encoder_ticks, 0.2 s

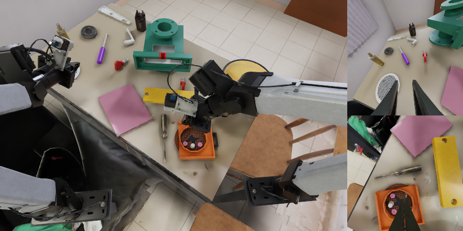R joints 46 89 54 -31 -15 -27, 215 -31 91, 11 47 -88, 97 -24 0, 3. L joints 13 93 43 22 28 34, 438 333 136, 86 -28 -42, -43 -85 -31, 30. Camera -26 46 605, 46 -7 -89, -8 -100 4
2567,3056,2666,1700,1883,1737,3,2195,3105,2532,2294,2364,2440,30

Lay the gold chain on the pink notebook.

2596,3145,2761,1697,1916,1786,0,2195,3105,2532,2294,2364,2440,30
